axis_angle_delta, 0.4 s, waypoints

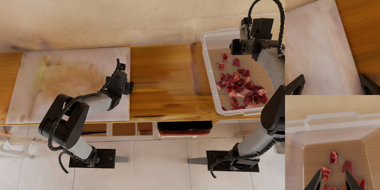R 496 -349 140, 60 1 -80, 1 -100 0, 39. L 381 197 22, 70 2 -72, -15 -97 -18, 93. Camera -6 22 872, 34 7 -94, 2 -100 -7

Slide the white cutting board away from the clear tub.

right position: -0.6 -0.3 3.2; rotation: -0.25 -0.97 -0.07 1.5; gripper: 3.9
left position: -1.3 8.9 -1.3; rotation: 0.84 0.52 0.12 5.5; gripper: 9.3
